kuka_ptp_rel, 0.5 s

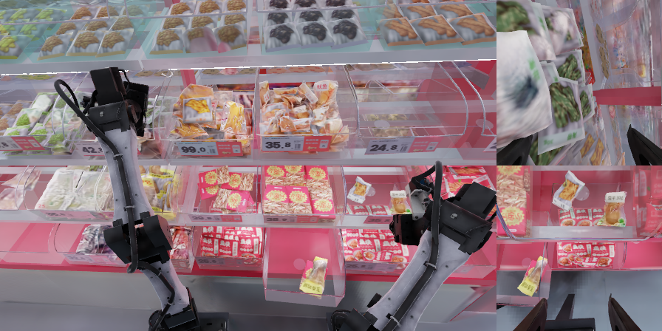R joints -48 46 67 -81 -27 -38, 161 -313 162, 64 -3 -77, -4 -100 0, 55. L joints 20 99 132 -58 10 -68, 433 376 370, 90 15 -40, 43 -23 87, 90. Camera -240 34 750, 74 5 -67, 2 -100 -6

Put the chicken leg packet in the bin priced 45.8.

L: PTP_REL {A1 0.05, A2 -0.05, A3 0.70, A4 0.00, A5 0.04, A6 0.25}
L: GRIP(90.6)
